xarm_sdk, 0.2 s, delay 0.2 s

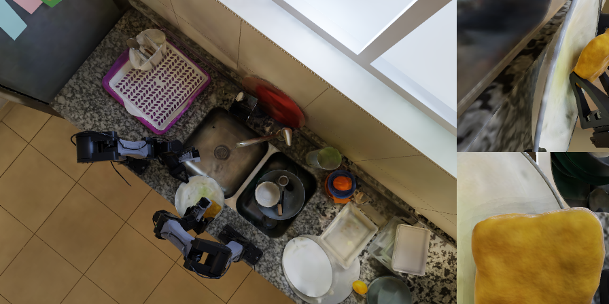R 17 -122 185, 52 -39 -76, -5 -90 42, 49. L 75 42 181, -28 -85 -45, -11 -43 89, 3. Camera 208 -82 1473, 6 4 -100, 62 -79 0
right.set_servo_cartesian([17.2, -122.4, 184.5, 151.0, -29.0, 11.9])
right.set_gripper_position(457)
left.set_servo_cartesian([74.6, 41.9, 181.2, 116.6, 1.6, -17.3])
left.set_gripper_position(32)

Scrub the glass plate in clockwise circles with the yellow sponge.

right.set_servo_cartesian([-14.2, -124.2, 176.7, 150.5, -22.0, 9.7])
right.set_gripper_position(94)
left.set_servo_cartesian([73.7, 58.9, 156.6, 122.7, 4.3, -14.2])
left.set_gripper_position(0)
